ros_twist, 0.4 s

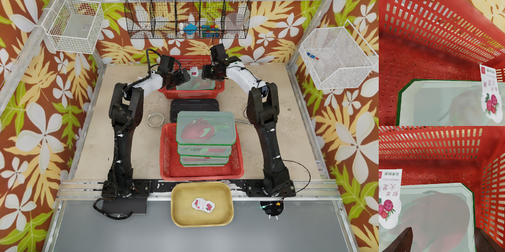R 561 -67 98, 52 27 -81, 8 -96 -27, 67. L 548 76 80, 56 -42 -71, 6 -84 54, 92. Camera -185 27 887, 49 1 -87, 0 -100 -1

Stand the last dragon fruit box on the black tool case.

right_twist: {linear: {x: 0.001, y: -0.012, z: 0.010}, angular: {x: -0.05, y: -0.04, z: -0.05}}
right_gripper: {position: 0.067}
left_twist: {linear: {x: -0.004, y: 0.007, z: 0.013}, angular: {x: 0.05, y: -0.02, z: 0.07}}
left_gripper: {position: 0.092}
